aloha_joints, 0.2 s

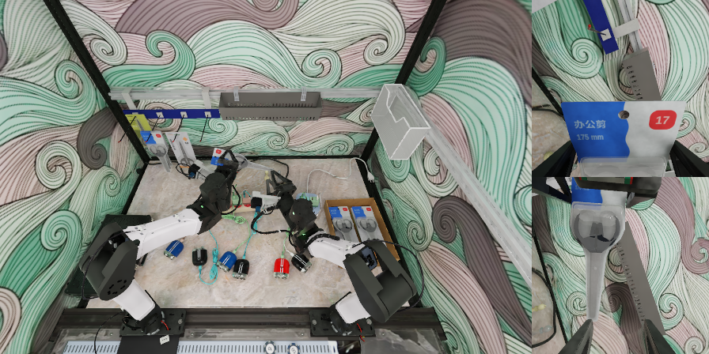R joints 31 87 37 59 5 -76, 388 -81 280, 88 44 17, -2 -31 95, 46. L joints -40 97 63 34 -41 -68, 450 80 301, 100 3 0, 1 -36 93, 84. Camera -108 -69 883, 64 1 -77, 0 -100 -1
[-0.694, 1.691, 1.107, 0.590, -0.718, -1.193, 0.87, 0.547, 1.512, 0.652, 1.024, 0.089, -1.319, 0.48]

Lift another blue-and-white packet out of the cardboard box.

[-0.624, 1.625, 1.076, 0.572, -0.595, -1.062, 0.82, 0.499, 1.384, 0.617, 0.787, 0.070, -1.257, 0.48]
